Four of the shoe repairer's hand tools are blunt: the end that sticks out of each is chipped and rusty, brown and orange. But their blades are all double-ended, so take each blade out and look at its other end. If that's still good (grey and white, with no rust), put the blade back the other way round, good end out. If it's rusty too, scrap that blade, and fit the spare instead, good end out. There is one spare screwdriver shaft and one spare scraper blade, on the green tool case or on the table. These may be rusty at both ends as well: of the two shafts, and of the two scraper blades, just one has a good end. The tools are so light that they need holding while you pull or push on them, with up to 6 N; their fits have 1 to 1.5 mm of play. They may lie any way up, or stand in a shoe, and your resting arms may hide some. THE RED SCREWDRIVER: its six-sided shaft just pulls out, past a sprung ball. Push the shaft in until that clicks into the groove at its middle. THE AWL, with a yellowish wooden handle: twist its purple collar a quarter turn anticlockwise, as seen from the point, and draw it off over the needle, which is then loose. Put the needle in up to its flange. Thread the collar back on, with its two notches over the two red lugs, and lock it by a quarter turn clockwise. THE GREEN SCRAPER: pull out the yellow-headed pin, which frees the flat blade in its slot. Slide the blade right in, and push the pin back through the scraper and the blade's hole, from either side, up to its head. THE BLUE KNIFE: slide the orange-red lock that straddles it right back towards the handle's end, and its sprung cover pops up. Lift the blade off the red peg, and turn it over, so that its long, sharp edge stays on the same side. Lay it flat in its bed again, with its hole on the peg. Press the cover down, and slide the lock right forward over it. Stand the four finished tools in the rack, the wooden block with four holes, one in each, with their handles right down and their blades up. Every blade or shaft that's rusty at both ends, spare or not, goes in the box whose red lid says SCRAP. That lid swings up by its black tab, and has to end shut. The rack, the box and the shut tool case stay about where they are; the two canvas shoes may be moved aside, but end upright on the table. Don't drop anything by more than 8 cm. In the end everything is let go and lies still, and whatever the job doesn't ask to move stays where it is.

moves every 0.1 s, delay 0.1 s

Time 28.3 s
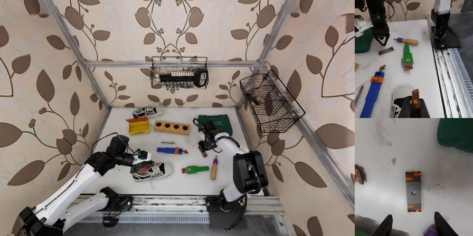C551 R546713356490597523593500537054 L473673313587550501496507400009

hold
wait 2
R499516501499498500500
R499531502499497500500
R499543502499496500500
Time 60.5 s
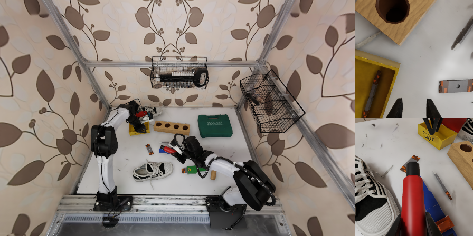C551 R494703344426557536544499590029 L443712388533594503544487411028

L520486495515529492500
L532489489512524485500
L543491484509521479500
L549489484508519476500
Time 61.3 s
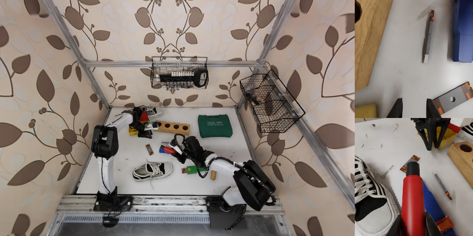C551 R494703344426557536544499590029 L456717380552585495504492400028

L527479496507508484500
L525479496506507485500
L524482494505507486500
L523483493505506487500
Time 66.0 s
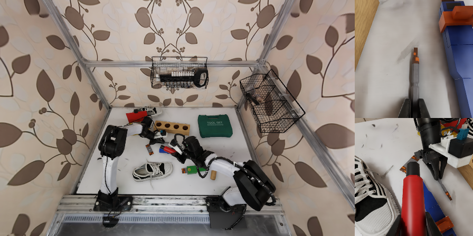C551 R494703344426557536544499590029 L477729375570571494491501400009

L499502500499500501492
L499502500500500501492
L500491500
L499479500
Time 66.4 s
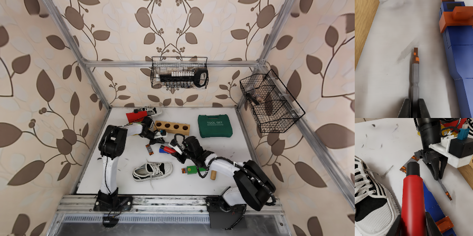C551 R494703344426557536544499590029 L477729375570571494491500400009

L499468500
L500458500
L501460501
L503462503504500497491
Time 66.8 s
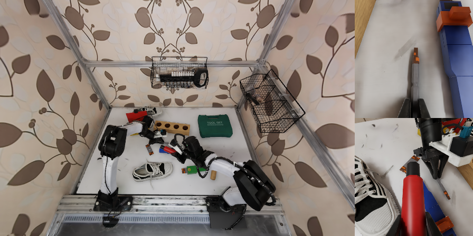C551 R494703344426557536544499590029 L476729374568573491491496400009

L504468504504501496492
L504473504504501496491
L504475504505501496491
L504477503505501496492
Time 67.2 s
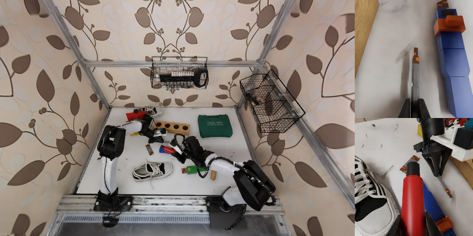C551 R494703344426557536544499590029 L476725374567573491492495400009

L504478503505501496491
L503482503504501497492
L503490501502500497491
L502497500
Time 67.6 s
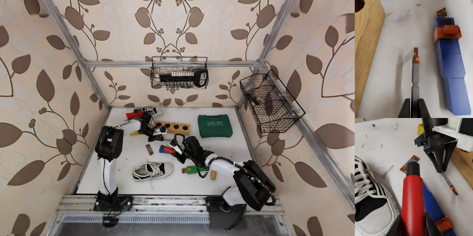C551 R494703344426557536544499590029 L476719375569573494492500400009

hold
hold
hold
L500502499
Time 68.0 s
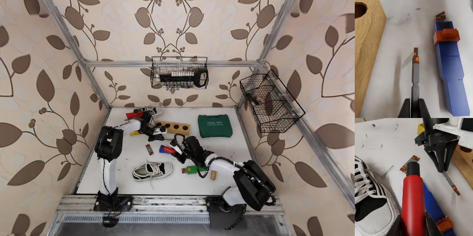C551 R494703344426557536544499590029 L477718375570571494491500400009

L500503499
L499502499
L499502499
hold
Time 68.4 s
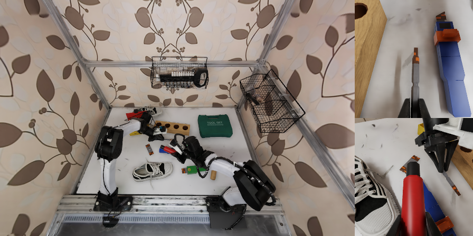C551 R494703344426557536544499590029 L477719375570571494491501400009

hold
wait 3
R509507504498497501490 L487496493502503500491
R517514509496494503490 L475491486504507500492
R523521512494490505490 L465486480507510499491
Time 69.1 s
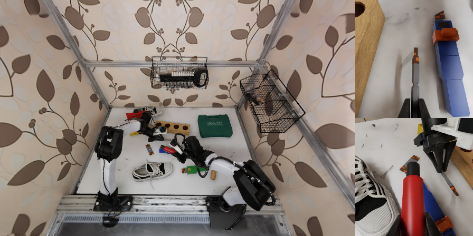C551 R495704345426557536544500590029 L476719374570571493490500401009

R515517504496490504490 L471486486506508499491
R511514497496486506490 L472486484507510499492
R508510496497485507490 L474489481506511499491
R510512497496485507490 L473491478505511499491
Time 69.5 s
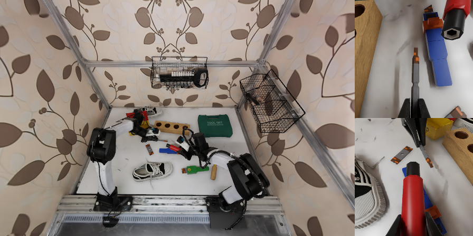C551 R503710350423557530540506591029 L466714371570571495484508402009

R512511500496487506490 L474491480504510499491
R506506494497488505490 L480492485504508499491
R500502490497489504490 L495495486502506499491
R498502486497492503490 L505498487500505499491
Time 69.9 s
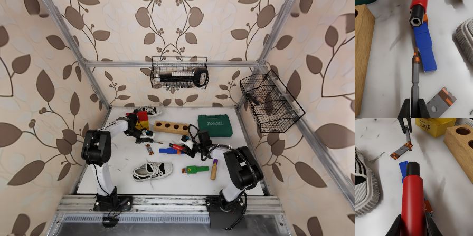C551 R507713354419554524534509594029 L459712367570571494477514404009

R498502486496494503490 L509499490499503499491
R498503487495495502490 L511499492
R498504487495496502490 L511498493
R499504488495496501490 L510498495
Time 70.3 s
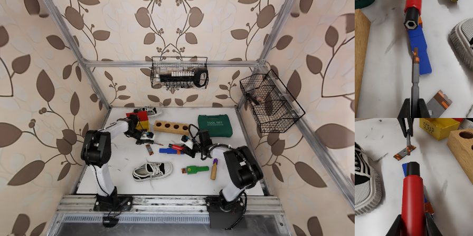C551 R507713353418552521530508595029 L461712364570571492474514404009

R499504490496497501490 L510497497
R500504492496498501490 L508498497
R500503495 L505498497
R501503497 L503499498
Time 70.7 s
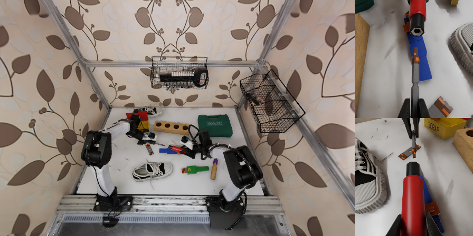C551 R506713351416552517527511596029 L464712364570571492474515405009

R501502498 L501499498
R501502499 L501499498
R501502499 L501499498
R501502499 L501499498
R501502499 L501499498
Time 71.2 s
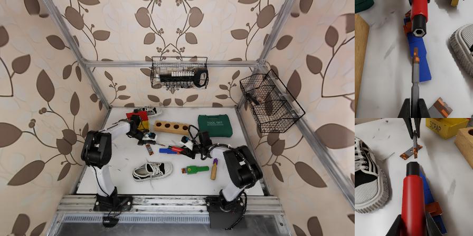C551 R506713351416552516526512596029 L464712364570571491474514404009

L501499498
hold
hold
hold
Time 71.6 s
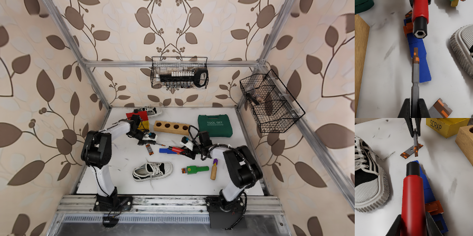C551 R506714350416552516526513596029 L464711363570570491474514404009

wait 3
L501498497502501502491
L503497495504501504491
L503496495506501505491
L504498498505501505491
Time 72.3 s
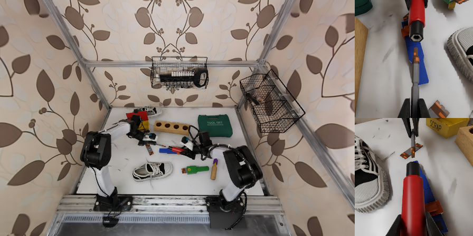C551 R506714350416552516526513596029 L465710361570571491473515405009

L503502502504500504491
L503506503502499504491
L501507504502499504491
L499506504502499503491
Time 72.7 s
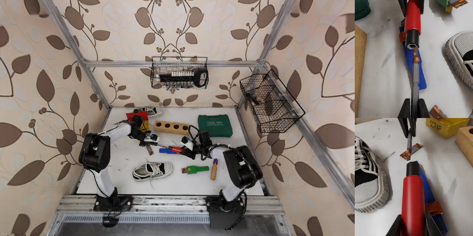C551 R506714350416552516526512596029 L468709360569571491471516406009

L498505505502499503491
L497505505502499503491
L497504505502499503491
L497504505502499503491
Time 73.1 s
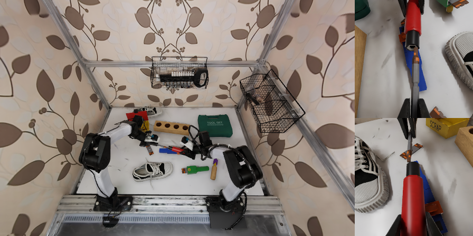C551 R506714350416552516526512596029 L468709360569572492471517406009

L497504504502499503491
L498503503
L498502501
hold
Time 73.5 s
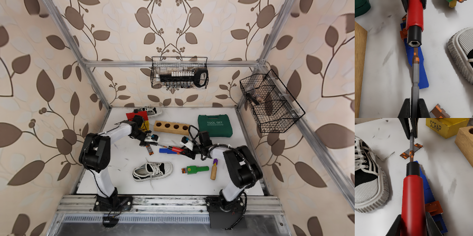C551 R506714350416552516526512596029 L467710361568573493472518406009

hold
hold
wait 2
L505499500501500499491
L508499501503501498491
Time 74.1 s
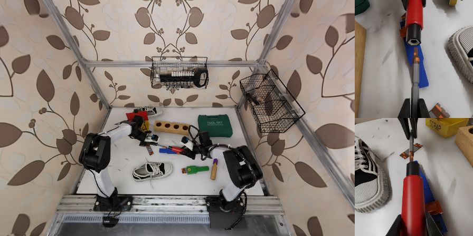C551 R506714350416552516526512596029 L467710361567574494472517406009

L508499501503501498491
L505498502502500498491
L503497503
L502497502
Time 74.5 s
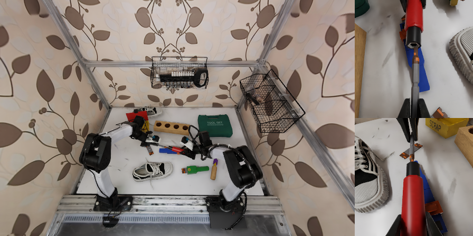C551 R506714350416552516526512596029 L469711361567574494471519406009

L501497501
L501497501
L504497499
L506498499
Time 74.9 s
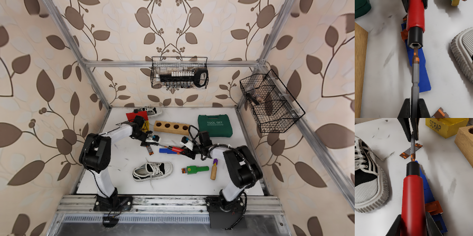C551 R506714350416552516526512596029 L469711361568573495472520406009

L505499498
L504499499
L502499499
hold
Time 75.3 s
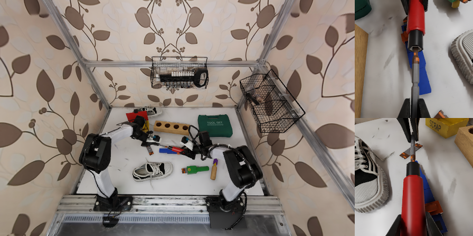C551 R506714350416552516526512596029 L470711361568573495472520406009

L504499499
L507499498
L510500497
L510500497
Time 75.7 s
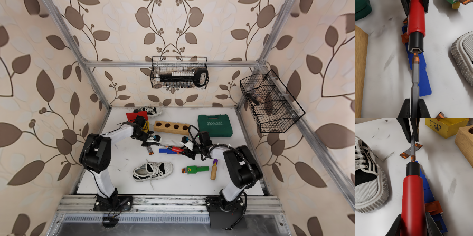C551 R506714350416552516526512596029 L471710360568573495472520406009

L513500497
L515500497
L517501496
L519500495
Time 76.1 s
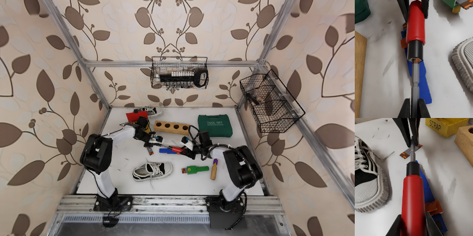C551 R507714350416552516527513596029 L475711359568573495472520406009

R499498501 L520499494
R499498501 L520498494
R499497502 L517498495
R499497502 L512497496
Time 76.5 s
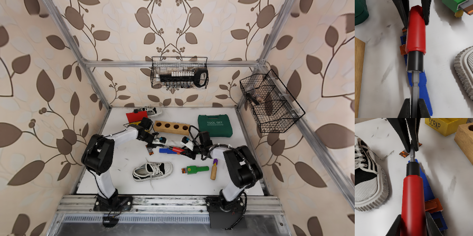C551 R507714350416552516527514595029 L479711358567574496472520406009

R499498502 L511498497
R499498502 L511498496
R499498502 L513498496
R499498502 L514498496
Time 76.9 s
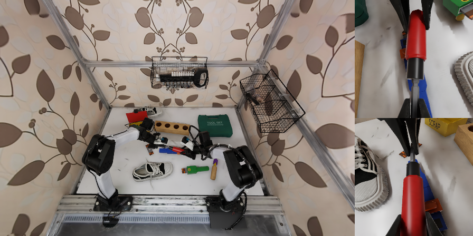C551 R507714350416552517527513595029 L481711358567574496473519406009

R500498502 L511498496
R500498502 L509498497
R500498501 L506498498
R499498501 L506498498
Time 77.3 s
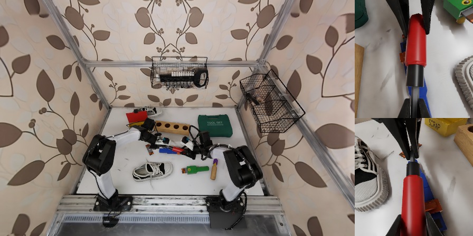C551 R507714350416552517527513595029 L483711357567574496473519406009

L506498498
R500498501 L506498498
R500499501 L505498498
L504498498
L503498498
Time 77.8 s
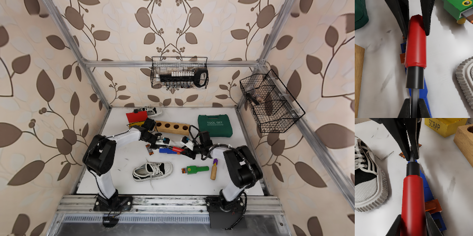C551 R507714351416552517527513595029 L484711357567574496473520406009

L503498498
L503498498
L503498498
L503498498
L503499498
L503499498
L502498499
L502498499
L502499498
L502499499
L502499499
L502499499
L502499499
L502499499
L501499499
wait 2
L500499500500500499518
L500499500500500499518
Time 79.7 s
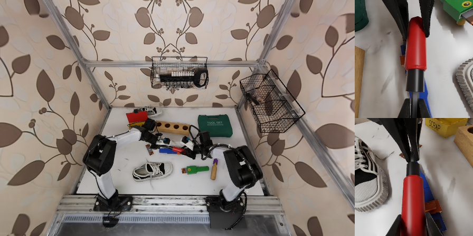C551 R507714351416552516527513596029 L485711357568573496472521406011

L499500500500500500515
L493504505501498503500
R499500498 L491507507502497506500
R499500497 L490507507502497506500
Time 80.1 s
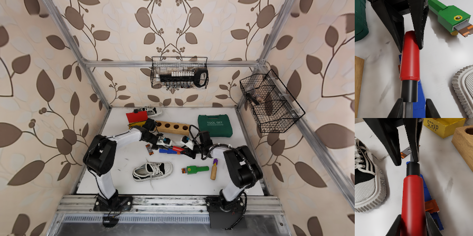C551 R507714352417552518528512595029 L487709355572569492470520407026

R499500497 L480496508502497506500
R499500497 L470485508502497506500
R499500498 L463474508502497505500
R499501497 L470474508503498504500
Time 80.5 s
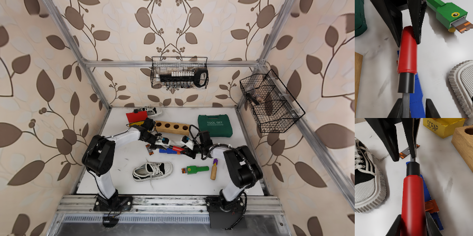C551 R507714352417552518528512595029 L483708355570571492471518406027

R499501497 L482483504503500503500
R500501497 L491496499501501503500
R500501498 L494503498485486504500
R500501498 L495502500471470505500
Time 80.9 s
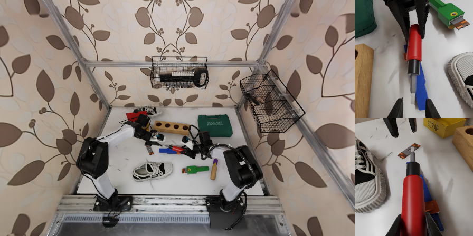C551 R507714351416552518528512595029 L478702357570571495473520406027

R500501498 L496502501459457505500
R500501498 L496502502452450505500
R515500502500504498490 L496501503455452505500
R530499507500509497490 L496501503458456505500
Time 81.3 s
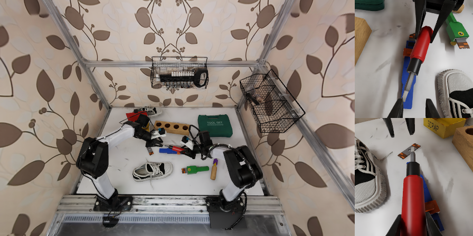C551 R507714351416552518528512595029 L478702356570571494502490400027

R543499510501513495490 L497501502462460505500
R537501508501511495490 L497501503472470504500
R537509505500511494490 L497501503473471504500
R539516505499512493490 L497501504473470504500
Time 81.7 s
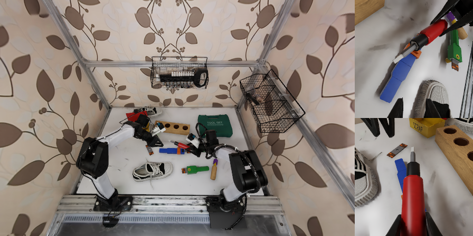C551 R516711355419552527537510592029 L477702356570572494538456419027

R547520506499514492490 L497501504470467504500
R539516506500512493490 L497501504476474504500
R537517506501511493490 L497501504476473504500
R537521506501511493490 L497501505474471504500
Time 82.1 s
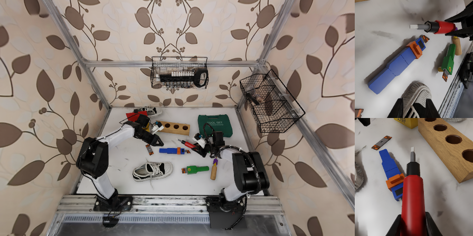C551 R527714358424555535548510587029 L477702356570572494558439446027

R543525508501513492490 L497500505471467504500
R536522508501511493490 L497500505477473504500
R522530505501507494490 L498501505471467504500
R511538501500503495490 L497501505464460504500
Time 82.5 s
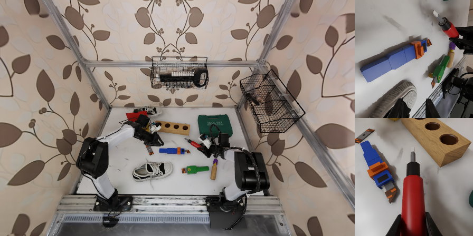C551 R537718360431557544558507581029 L477702356570572493570430484027

R507534498500502496490 L497501505456452505500
R507522499500502496490 L497501505452448505500
R507508502503501496490 L487505506464462512528
R506504503503501496490 L477510508477477518528
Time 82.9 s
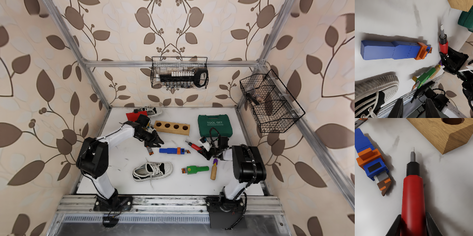C551 R538726360432559544559508580029 L477702356569572493568438539033

R506506501501501496490 L468515510487490524514
R506506501501502497490 L460525509490497528500
R506506500500502497517 L455532504490500531500
R504506499500501498517 L453533501490503532500
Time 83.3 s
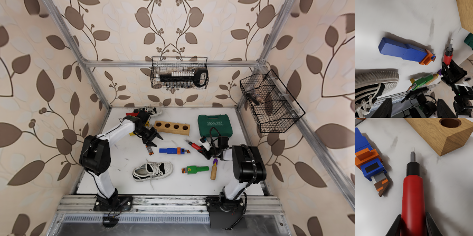C551 R539725361433559545559505580029 L472702359559580491570454554054

R502506497499500499516 L452531500491505532500
R501506496 L450528500492506532500
R504498493497501500500 L449527499492506533500
R508488492 L448526499492507533500
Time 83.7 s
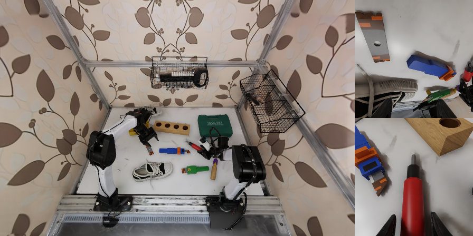C551 R539726361434559546559504581045 L463707361538591485581475553054

R510480491 L458521498493505526500
R509473491 L468516497494504519500
R501478495494499494500 L476512495495502513500
R493484499489498488500 L482509497497501510500
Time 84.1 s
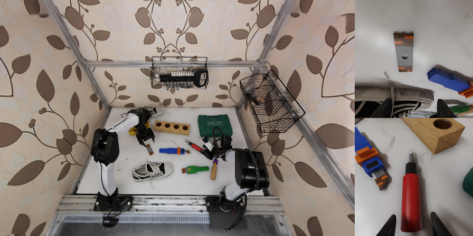C551 R542722359436560547561503579045 L456711362522596481586491551054

R490488505486499483500 L484510498497501509500
R489492502484499480500 L485509498497501508500
R492496499481501478500 L487509498497501507500
R495499497480502477500 L491506499498500505500
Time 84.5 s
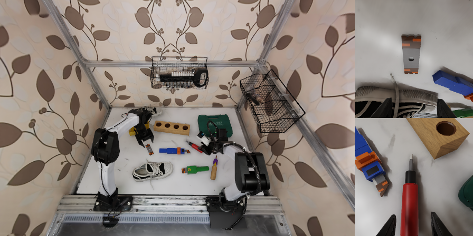C551 R539717362445573540559500581045 L453712361516596479587496550054

R496502496478503476500 L496502500
R497503494478504476500
R498501493478504476500
R498499493479504475500
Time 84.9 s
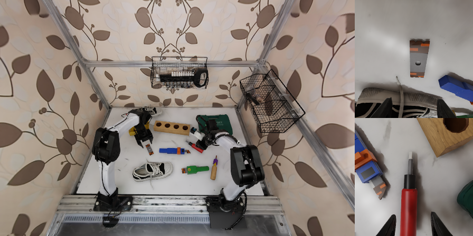C551 R535715366463589527558499582045 L451713361513597478587500549054

R499497492480504475500
R499497491480504475500
R503498488484504481500
R504497488485504482500
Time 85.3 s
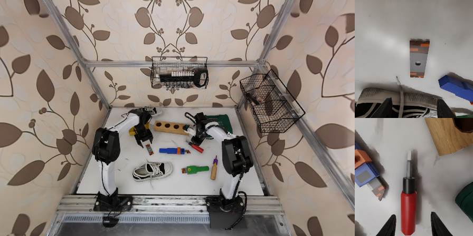C551 R532715368481597515558499582045 L451713361513597478587500549054

R505496487485504483500
R501494491486503483500
R499493491487502483500
R501493488486502482500
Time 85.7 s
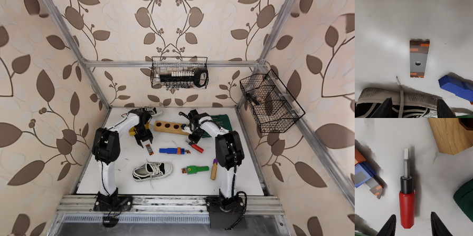C551 R531714370497600504559498581045 L451713361513597478587500549054

R501492488485502482500
R503493487488502486500
R506494484490502490500
R508494482492502493500
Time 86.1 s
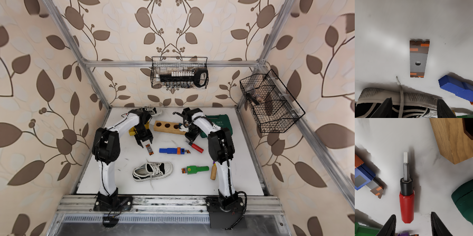C551 R529714371509600496559498581045 L451713361513597478587500549054

R505494486495501495500
R503494490496501496500
R502495492497501497500
R501495493497501497500
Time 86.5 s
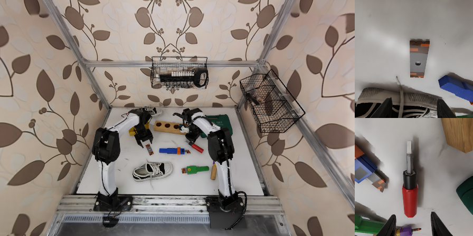C551 R530713368512599492559499580045 L451713361513597478587500550054

R500498495
R500500496
R500501498
hold
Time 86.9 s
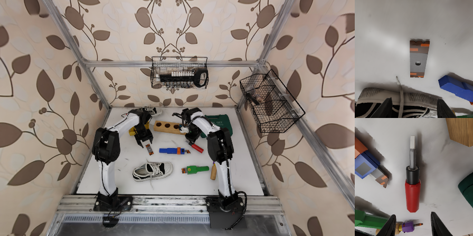C551 R530712367514599490560499580045 L451713361513597478587500550054

hold
hold
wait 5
R500516500 L500513503500501500500
R500531499499500500500 L500527507500502500500
